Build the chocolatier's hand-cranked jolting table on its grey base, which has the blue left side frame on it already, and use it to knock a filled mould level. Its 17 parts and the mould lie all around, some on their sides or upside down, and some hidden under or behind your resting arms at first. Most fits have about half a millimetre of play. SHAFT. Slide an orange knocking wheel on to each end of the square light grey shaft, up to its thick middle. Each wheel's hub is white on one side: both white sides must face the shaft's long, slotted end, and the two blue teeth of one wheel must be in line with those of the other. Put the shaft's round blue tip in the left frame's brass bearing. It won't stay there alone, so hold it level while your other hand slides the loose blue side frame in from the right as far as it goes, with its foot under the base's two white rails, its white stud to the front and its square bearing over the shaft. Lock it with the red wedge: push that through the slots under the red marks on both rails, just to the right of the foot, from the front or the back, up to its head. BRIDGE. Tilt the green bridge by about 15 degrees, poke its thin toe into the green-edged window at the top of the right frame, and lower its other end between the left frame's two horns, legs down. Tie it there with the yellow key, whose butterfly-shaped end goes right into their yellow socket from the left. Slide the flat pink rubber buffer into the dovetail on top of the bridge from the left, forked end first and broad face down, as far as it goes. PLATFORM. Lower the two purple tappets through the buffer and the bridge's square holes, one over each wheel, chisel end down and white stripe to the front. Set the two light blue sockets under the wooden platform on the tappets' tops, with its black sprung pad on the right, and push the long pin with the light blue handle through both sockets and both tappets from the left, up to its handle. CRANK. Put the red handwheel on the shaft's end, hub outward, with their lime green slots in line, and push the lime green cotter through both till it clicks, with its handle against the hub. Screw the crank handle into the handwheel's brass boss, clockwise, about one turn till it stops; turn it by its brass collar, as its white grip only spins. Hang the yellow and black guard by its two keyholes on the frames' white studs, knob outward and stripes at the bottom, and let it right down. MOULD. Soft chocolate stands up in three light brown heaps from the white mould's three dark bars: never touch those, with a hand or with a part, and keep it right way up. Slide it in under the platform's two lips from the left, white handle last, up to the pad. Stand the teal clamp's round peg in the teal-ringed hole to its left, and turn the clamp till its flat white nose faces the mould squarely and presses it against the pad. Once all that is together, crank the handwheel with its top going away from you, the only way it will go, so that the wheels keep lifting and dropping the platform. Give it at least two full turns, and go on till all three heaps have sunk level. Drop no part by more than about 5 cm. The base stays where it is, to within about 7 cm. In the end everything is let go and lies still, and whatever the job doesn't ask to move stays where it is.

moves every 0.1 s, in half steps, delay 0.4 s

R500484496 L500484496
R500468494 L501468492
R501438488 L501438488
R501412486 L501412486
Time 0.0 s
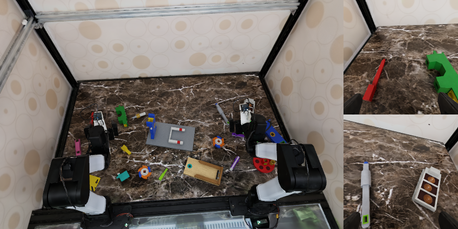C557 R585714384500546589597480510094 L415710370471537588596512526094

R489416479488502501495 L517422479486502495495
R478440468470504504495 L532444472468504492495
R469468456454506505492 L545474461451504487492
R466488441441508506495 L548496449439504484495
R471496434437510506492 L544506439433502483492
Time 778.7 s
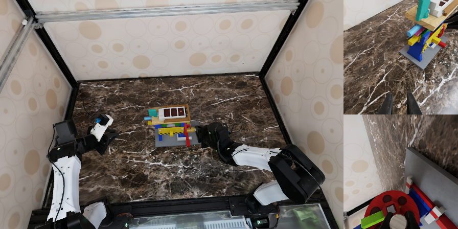C557 R528716366458556571507580440015 L443683344559552562573500431019

R468436560525496514500
R464434558525494516500
R462432555527494516500
R458428553527492518500
R460428553527492518500
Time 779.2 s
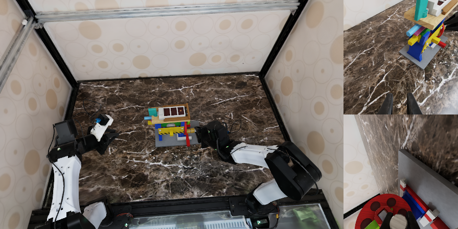C557 R528717367457558569507579439015 L443683344559552562573500431019

R460428551527492518500
R460428551527492518500
R460428551527494518500
R462428551527494518500
R462428551527494518500
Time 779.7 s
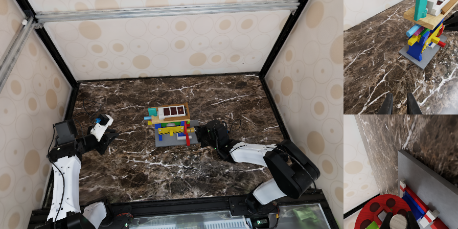C557 R528717367457558569508579439015 L443683344559552562573500431019

R460428551527494518500
R462428551527494518500
R461482509527492518500
R460536467527490520500
R460528469525490520500
R458516471513486515500
R454508471499480508500
R452504469495476508500
R448492470497476510500
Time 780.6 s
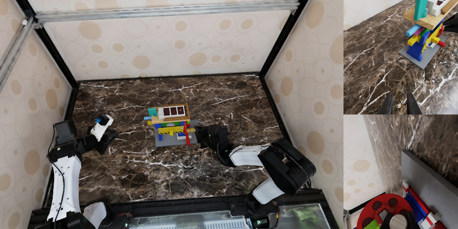C557 R528717367456542579499588452015 L443683344559552562573500431019

R444480472501474512500
R444474474503474512500
R442468476505474514500
R441460478505476514500
R441454480507476517500
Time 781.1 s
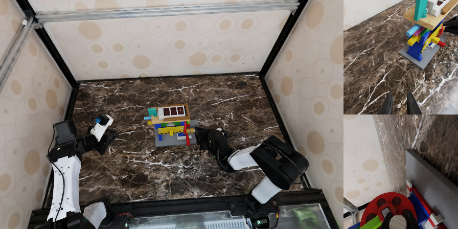C557 R528717367457541580497589454015 L443683344559552562573500431019

R441450482509476517500
R441448484509476519500
R441442486511476519500
R441438486513476519500
R441434488513478519500
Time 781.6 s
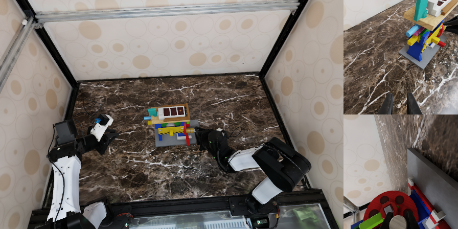C557 R528715366457540581497589454015 L443683344559552562573500431019

R441430490515478521500
R440426492515478521500
R440422496516478523500
R440420496516478523500
R442420496516480523500
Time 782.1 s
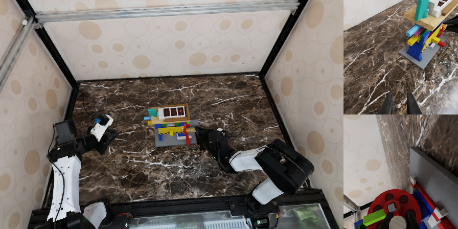C557 R528714366458540581497589455015 L443683344559552562573500431019

R444426494513480521500
R448434492511480517500
R455452487505480512500
R461472481499480508500
R465490478494480504500
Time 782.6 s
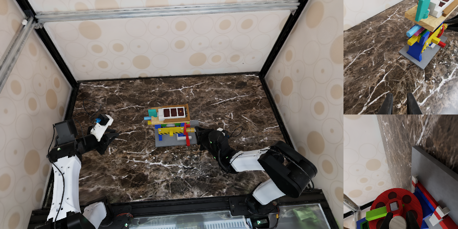C557 R528713365458540581497589454015 L443683344559552562573500431019

R472508474488480497500
R472508476490482497500
R471504480494482500500
R471504482494482500500
R469502482496482502500
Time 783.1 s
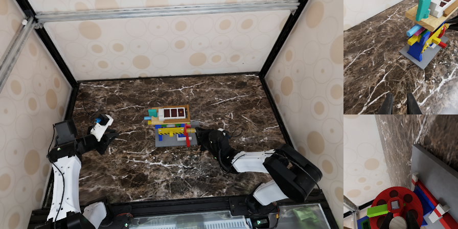C557 R528713363457543579498587452015 L443683344559552562573500431019

R469502482496482502500
R469502482496482502500
R469502482496482502500
R471502482496482502500
R465480492502484506500
R458456499507484513500
R453428511517486519500
R446400522526488526500
R448396524526488526500
R450394527524488524500
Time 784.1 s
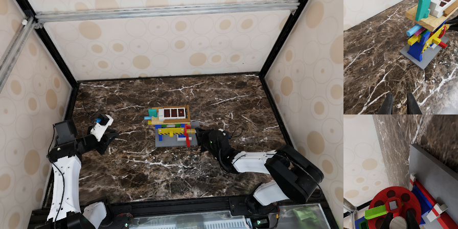C557 R528713363457544579499587451015 L443683344559552562573500431019

R452392529524490524500
R454388533526490524500
R455388535526490524500
R457388537526490524500
R459390539526490524500
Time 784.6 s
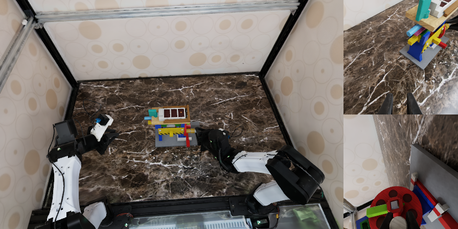C557 R528712363458545579500587450015 L443683344559552562573500431019

R459390541527490522500
R459402537523490520500
R462412533521488517500
R464416534519488517500
R463420536519488515500
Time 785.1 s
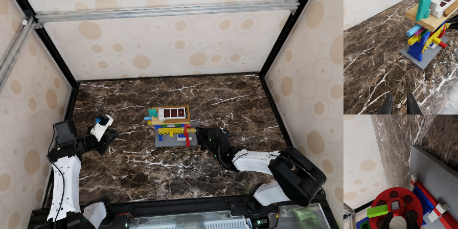C557 R528712364459548578501585448015 L443683344559552562573500431019

R467414546523492516500
R470406554527496518500
R470412556525496516500
R472420556523496516500
R474426556523496514500
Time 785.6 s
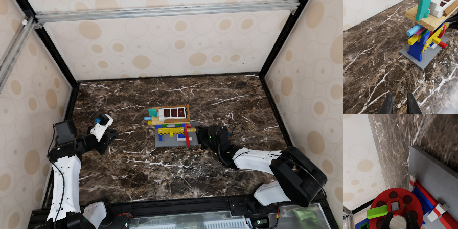C557 R528712364458551575503584445015 L443683344559552562573500431019

R474430558521498514500
R476436558521498512500
R478444559519498511500
R478448559517498511500
R478450559517498511500
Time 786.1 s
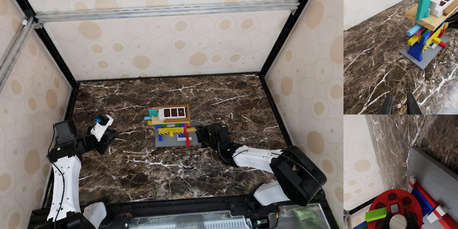C557 R528712365457553574504582444015 L443683344559552562573500431019

R478442559521498512500
R476434560523498514500
R472436560523498514500
R468436560525496514500
R464434558525494516500
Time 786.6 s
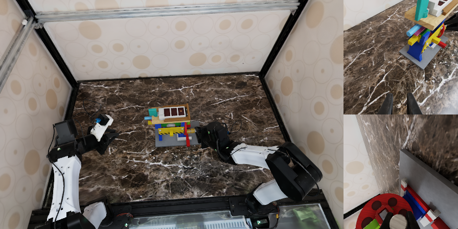C557 R528717366458558570507579439015 L443683344559552562573500431019

R462430555527492516500
R458428553527492518500
R458428553527492518500
R460428551527492518500
R460428551527492518500
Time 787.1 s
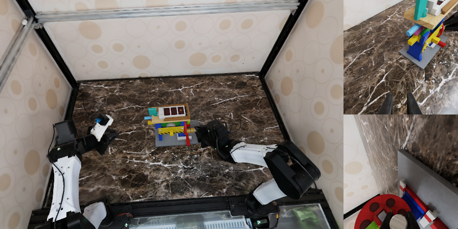C557 R528717367457558569507579439015 L443683344559552562573500431019

R460428551527492516500
R460428551527494516500
R460428551527494516500
R460428551527494518500
R460428549527492518500
R457482509527490518500
R456536469527490520500
R458530469525490520500
R458520473513486515500
R456512471499480508500
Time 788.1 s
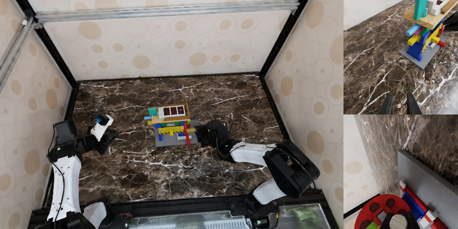C557 R528717367457557570507580440015 L443683344559552562573500431019

R454510469493476508500
R450500468495476510500
R444488470497474512500
R444480470499474512500
R442472472501474514500
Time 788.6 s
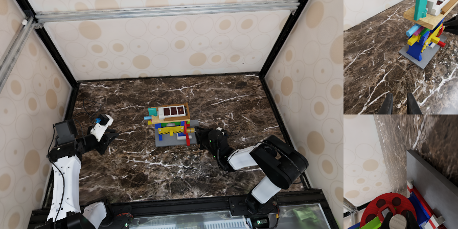C557 R528717367457541581498589454015 L443683344559552562573500431019

R442464476505474514500
R441458478507476517500
R441452480509476517500
R441446482509476519500
R441442484511476519500
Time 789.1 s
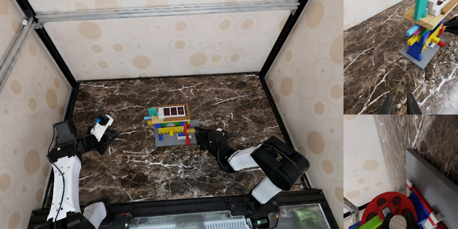C557 R528716366457541581497589454015 L443683344559552562573500431019

R441438486511476519500
R441434488513478519500
R441430490513478521500
R440428494515478521500
R440424496516478523500
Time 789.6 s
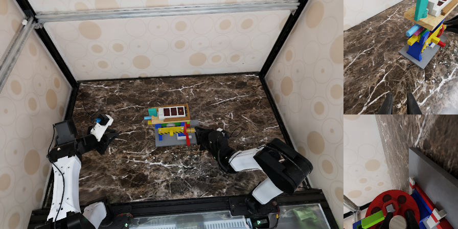C557 R528714366457540581497589455015 L443683344559552562573500431019

R440422498516480523500
R440418498516480523500
R444426494513480519500
R448432492511480519500
R455450487505480512500
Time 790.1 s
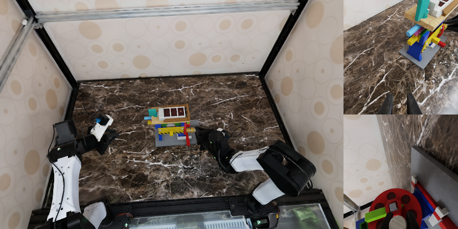C557 R528713365458540581497589455015 L443683344559552562573500431019

R459472481499480508500
R465490478494480504500
R472508474490480499500
R472508476490482499500
R469504480492482499500
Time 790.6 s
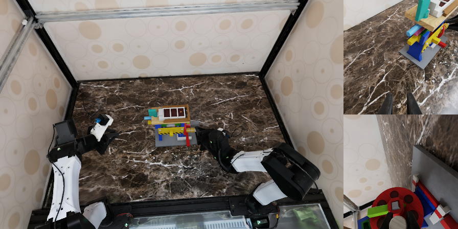C557 R528712364458542580498588453015 L443683344559552562573500431019

R469504480494482500500
R469502482496482500500
R469502482496482502500
R469502482496482502500
R469502482496482502500
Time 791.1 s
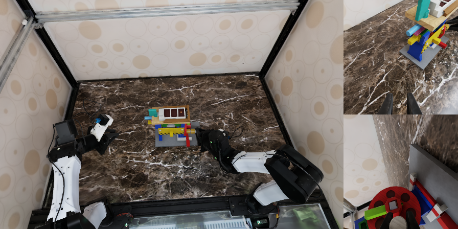C557 R528713363458544579499587451015 L443683344559552562573500431019

R469502482496482502500
R465480490502482506500
R460460497507484511500
R453430509517484519500
R446400520526486526500
R448396524526488526500
R450394527524488524500
R452392529524488524500
R454388531526490524500
R455388535526490524500
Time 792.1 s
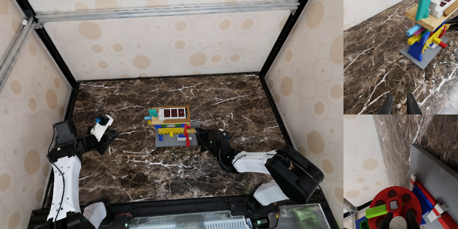C557 R528712363458544579499587451015 L443683344559552562573500431019

R457386537526490524500
R459388539526490524500
R459388541526490524500
R459398539525490522500
R461406535523490518500
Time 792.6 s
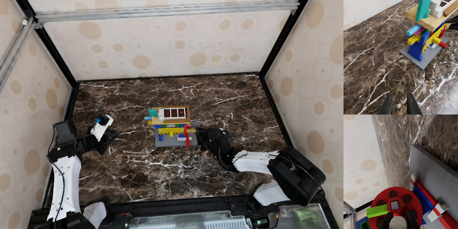C557 R528712364459547578500586449015 L443683344559552562573500431019

R461414535521488516500
R464422534517488515500
R467414544521492517500
R468406554527494518500
R470412556525496516500
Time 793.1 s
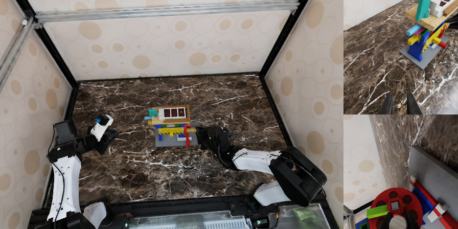C557 R528712364459549577502584447015 L443683344559552562573500431019

R470418556525496516500
R472424556523496514500
R474428558523498514500
R476436558521498512500
R476442560519498511500
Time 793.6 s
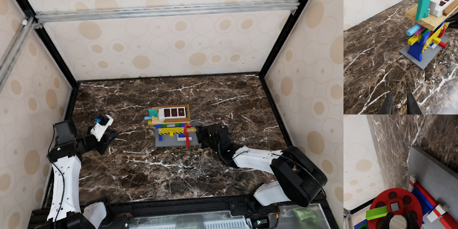C557 R528712365458552574504583444015 L443683344559552562573500431019

R478448559519498511500
R478448559519498511500
R478438561523498512500
R474434560523498514500
R472438560523496512500
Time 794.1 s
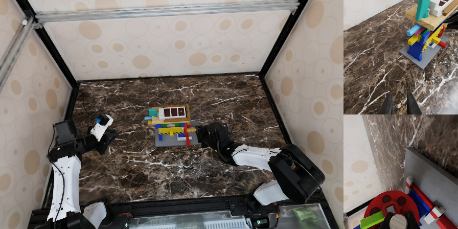C557 R528715366458556571506580441015 L443683344559552562573500431019

R468436560523494514500
R464434558525492516500
R462430553525492516500
R458428553527492516500
R458428551527492516500
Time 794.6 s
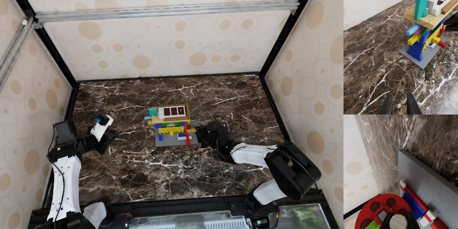C557 R528717367457558570507579439015 L443683344559552562573500431019

R460428551527492516500
R460428551527492516500
R460426549527492516500
R460428551527492516500
R460428551527492516500
R460426551527492516500
R460428549527492516500
R459482509527492518500
R456536469527490518500
R458528469527488520500
R458520473513486515500
R456514471499480508500
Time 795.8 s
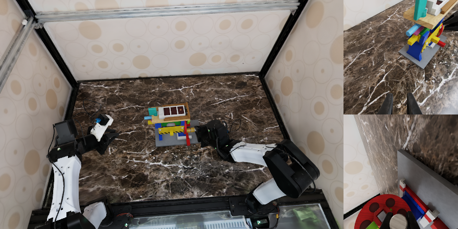C557 R528717368456557570506579440015 L443683344559552562573500431019

R454510469494478506500
R450500468495476508500
R446490468497474510500
R444480470499474512500
R442472472501474514500
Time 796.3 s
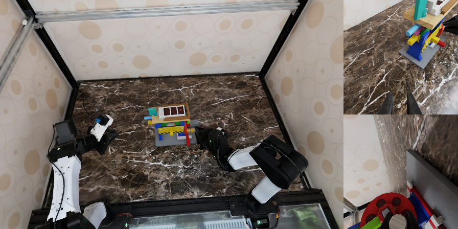C557 R528717367457540581498589454015 L443683344559552562573500431019

R442466476503474514500
R441458478507474515500
R441452480507476517500
R441448482509476519500
R441444484511476519500
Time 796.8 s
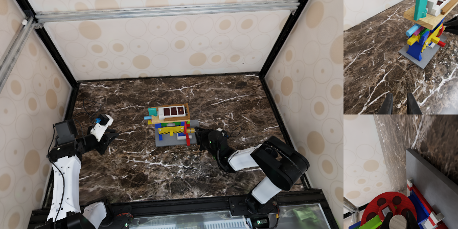C557 R528716366457541581497589454015 L443683344559552562573500431019

R441440486511476519500
R441434488513478521500
R441430490515478521500
R440428492515478521500
R440424494515478521500
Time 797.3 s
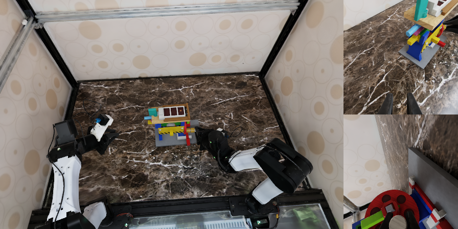C557 R528715366458540581497589454015 L443683344559552562573500431019

R440422494515478521500
R440422496514478523500
R444428494513480521500
R449436490511480517500
R453454485505480512500
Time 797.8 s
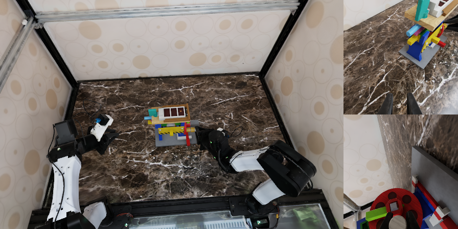C557 R528713365458540581497589454015 L443683344559552562573500431019

R459472481499480508500
R465490478494480504500
R472508474490480497500
R472508476492480497500
R469506480494482500500
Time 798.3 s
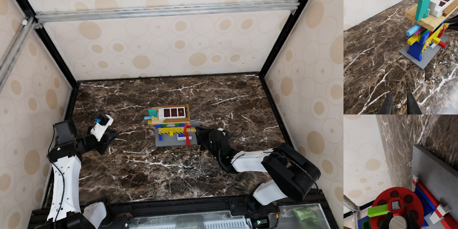C557 R528712364458542580497588453015 L443683344559552562573500431019

R469504482494482500500
R469504482494482500500
R469502482494482500500
R469502482496482500500
R469502482496482502500
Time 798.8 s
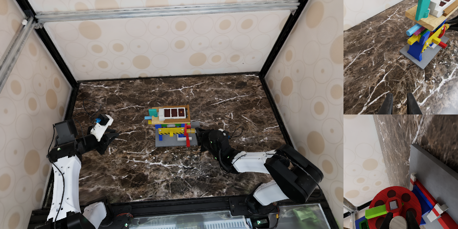C557 R528713363458544579499587451015 L443683344559552562573500431019

R469502482496482502500
R465480490502482506500
R460460497507484511500
R453430509517484519500
R446402520524486526500
R448398522526488526500
R450394525524488524500
R452392527524488524500
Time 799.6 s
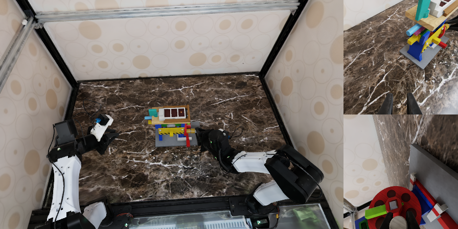C557 R528713363458544579499587451015 L443683344559552562573500431019

R454390531524488524500
R456388533526490524500
R457388535526490524500
R459388539526490524500
R459388541526490524500
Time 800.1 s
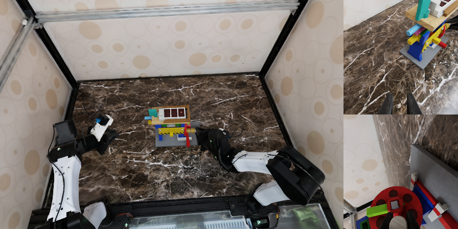C557 R528712364458546579500586450015 L443683344559552562573500431019

R459398539525490520500
R461408535523490518500
R464416534521488517500
R464424534517488515500
R467414544521492516500
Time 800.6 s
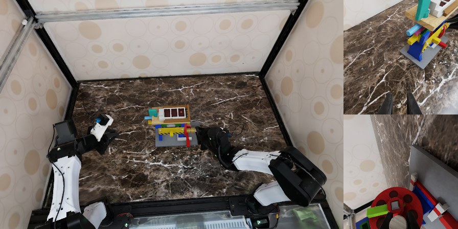C557 R528712364459548577501585447015 L443683344559552562573500431019

R468406554525494518500
R470412554525496516500
R470418554523496516500
R472424556523496514500
R474430556521496514500
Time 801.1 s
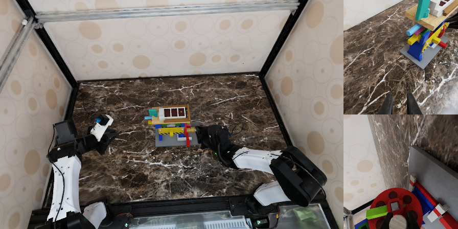C557 R528712365458551575503584445015 L443683344559552562573500431019

R476436556521496514500
R476442558519498511500
R476448558519498509500
R478450559519498509500
R476440560523498512500
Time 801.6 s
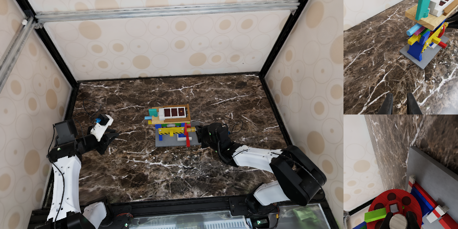C557 R528713366458554573505582442015 L443683344559552562573500431019

R474434560525498514500
R472436562523496514500
R468436560525494514500
R464434558525492516500
R460430555527492516500
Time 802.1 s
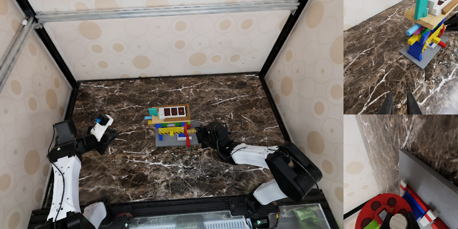C557 R528717366458558570507579439015 L443683344559552562573500431019

R458426553527492516500
R458426551527492516500
R460428551527492516500
R458426551527492516500
R460426551527492516500
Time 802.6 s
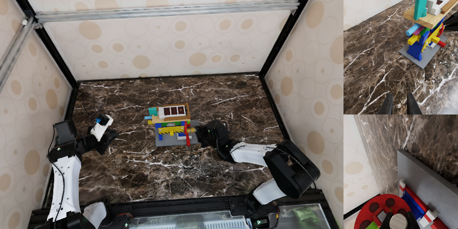C557 R528717367457558569507579439015 L443683344559552562573500431019

R460426549527492516500
R460426549527492516500
R460426549527492516500
R460426549527492516500
R459480509527490518500
R458536469527490518500
R458528471527490520500
R458520473513486513500
R454512471499480508500
R452508469495476508500
R448496468497474510500
R444486470499474512500
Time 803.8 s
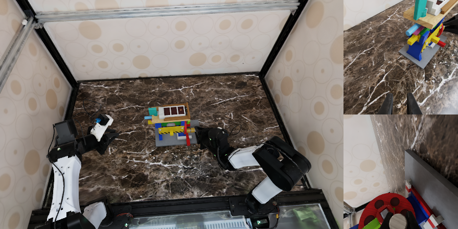C557 R528717367457541580499588453015 L443683344559552562573500431019

R442478472501474512500
R442470474503474514500
R442462476505474514500
R441456478507474517500
R441450480507476517500
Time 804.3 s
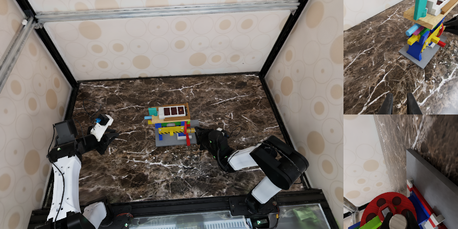C557 R528717367457540581497589454015 L443683344559552562573500431019

R439446482509476519500
R439444486511476519500
R439442488511476519500
R439436490513476519500
R439430490513478521500
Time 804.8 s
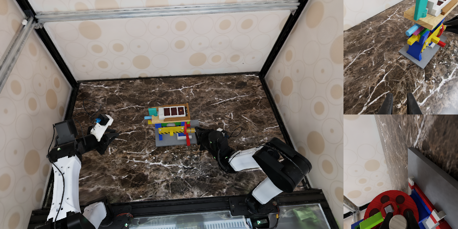C557 R528715366458540581497589455015 L443683344559552562573500431019

R438426492515478521500
R438422494516478523500
R440420496516478523500
R440420496514478523500
R444426494513480521500
